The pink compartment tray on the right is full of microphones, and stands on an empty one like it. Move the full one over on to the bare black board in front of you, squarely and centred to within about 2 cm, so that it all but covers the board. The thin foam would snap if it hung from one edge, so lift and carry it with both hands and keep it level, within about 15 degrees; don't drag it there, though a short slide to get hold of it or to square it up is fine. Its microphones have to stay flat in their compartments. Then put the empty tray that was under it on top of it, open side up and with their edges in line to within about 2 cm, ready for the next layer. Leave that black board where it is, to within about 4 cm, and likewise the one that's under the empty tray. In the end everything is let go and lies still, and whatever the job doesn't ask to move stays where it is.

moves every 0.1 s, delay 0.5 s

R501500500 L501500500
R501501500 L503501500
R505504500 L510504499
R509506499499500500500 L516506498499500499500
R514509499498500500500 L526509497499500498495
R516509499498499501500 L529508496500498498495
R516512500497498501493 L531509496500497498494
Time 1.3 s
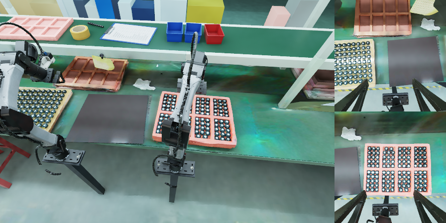C551 R528658408505588547599500489093 L351656423505587550600500490093

R516514501497498502493 L531508496500496498500
R515514501497497502493 L530508498500496498495
R516513501498497502500 L530509498500495498500
R516512501498497502495 L529509498500495498495
R515513501498497502500 L529510498500495498500
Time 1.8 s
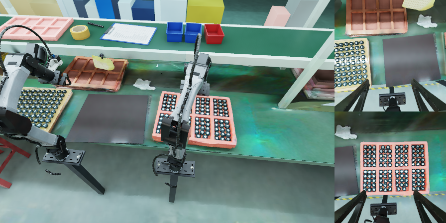C551 R532660407507589545599499487093 L359659423508588547599498487089

R515513502498497502495 L529511499500495498495
R515513501498497502500 L530512499499495498500
R516513501498497502495 L530513500499495499495
R516514501497497502500 L530514501499495499500
R515514501497497502500 L530514500499495499495
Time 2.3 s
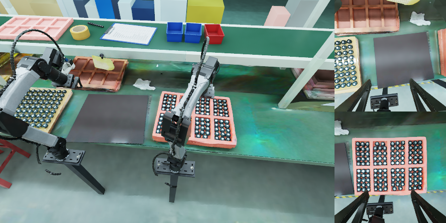C551 R540665406507591540599499486083 L375664421511588545599495486081

R515514500497497502500 L530514500499496499500
R516513500498497502494 L531513500499496498495
R516513499498498502494 L531514500499496499500
R516514500498498503494 L531514500498496499495
R515515500498498503500 L531514500498496499500
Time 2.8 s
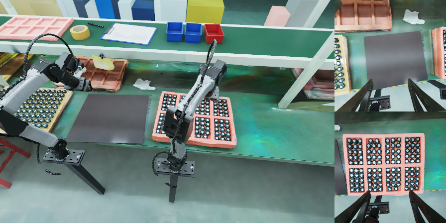C551 R547669406507593537599498486076 L387668420513589544599493486074

R515515500497498503500 L531513500499496499495
R515514500498498503500 L532510500500496498500
R516514499498498503494 L533508501500497498495
R517512499498498502494 L533507502501497498500
R517511500498498502494 L534506503501497497495
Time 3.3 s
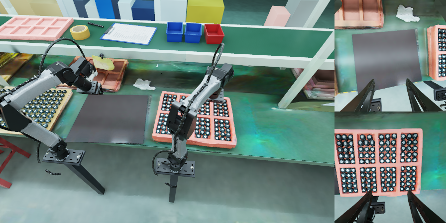C551 R555675405507594532599498486069 L402675419515590541599490486066

R516511501498498502500 L535505502501497497500
R518509501 L535505502501497497495
R519508500499498501500 L535505501501497497500
R520507500499498500494 L535506501501497498495
R520508501498498500494 L535506501500497498500
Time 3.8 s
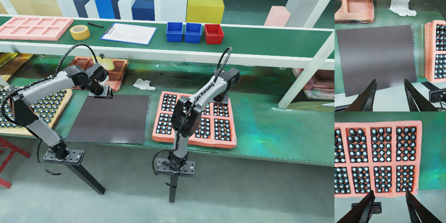C551 R562681404505596528599499486063 L416681418515591538599489487059

R519508500498498501494 L535507501500498498495
R520509499497499501500 L534508501500498498500
R520509498497499500495 L534508500500498498495
R520510497497499500500 L535508499
R520510497497499500495 L536508499500498498495
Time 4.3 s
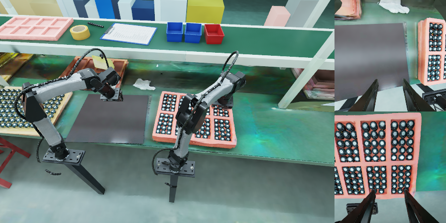C551 R569686404503597524599500487057 L430686417518591537598486488052

R521510497497499500500 L535509499
R521510497496499500500 L534509500500498498495
R520510497496499501500 L534510499
R520510496496499501494 L534510499499499499495
R519511495496499501495 L535510498
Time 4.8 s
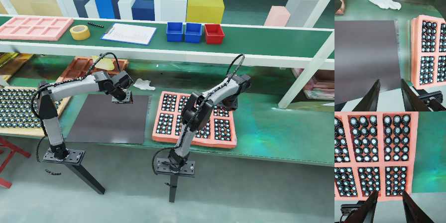C551 R576690404502598521599500487049 L444691417520592535598483488044

R519511494496499501494 L533511498499499499495
R518511495496499501500 L531513495
R519512495496500502495 L529515494497499501495
R518513495496500502500 L530516494497499501500
R517515495496500502500 L527518494497499501500
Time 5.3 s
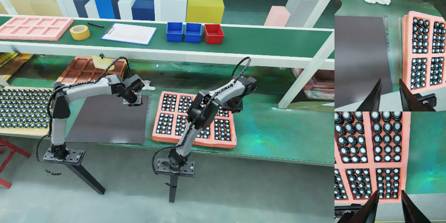C551 R584695404503598517599499487044 L459695416523591534597480488037

R515515494496499502500 L523519493497499502500
R510511495497499501500 L514515492497500502500
R509510496497499501500 L511514493497500503500
R508510496 L508514493497500503500
R507509497 L508511495498500502500
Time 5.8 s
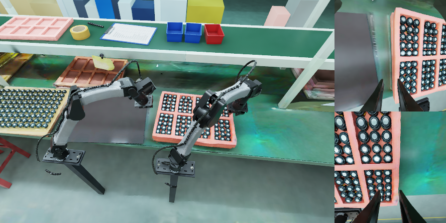C551 R592700404503599514599499487037 L473700417526590534596476489030

R505511496 L503516493498500503500
R504511497 L501516493498500503500
R503512497 L501516494498500503500
R500515496498500503500 L500519495498500503500
R499518494497500503500 L499522495498500503500
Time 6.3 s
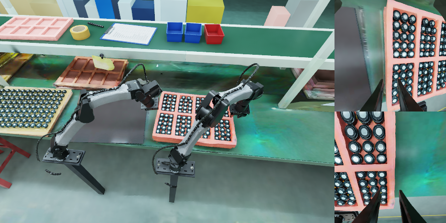C551 R596704403503599511599499488037 L481704417528590533596475489030

R498518494497500504500 L498523494498500504500
R498516494497500503500 L499518494498500503500
R498513495498500503500 L501512495
R498511495498500503500 L500512495
R498509495498500503500 L499512495498501503500
